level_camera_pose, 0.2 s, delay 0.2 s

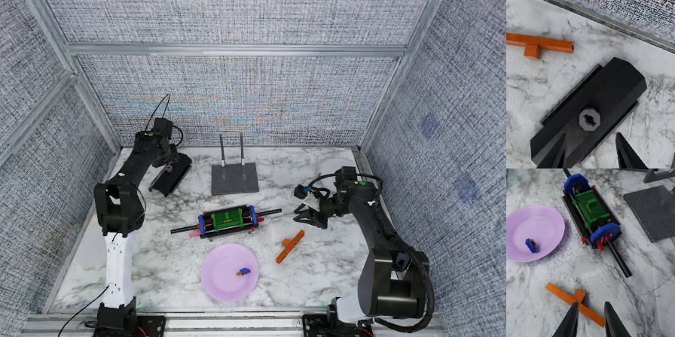R 146 717 414, -73 66 16, 22 0 98, 26. L -349 773 698, -21 86 47, 91 0 41, 45. Camera 887, 0 76 65, 100 -1 0
R537679354427566516522500598026 L413693425479586547591500541045

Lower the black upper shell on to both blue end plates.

L412698426480586546591500540045
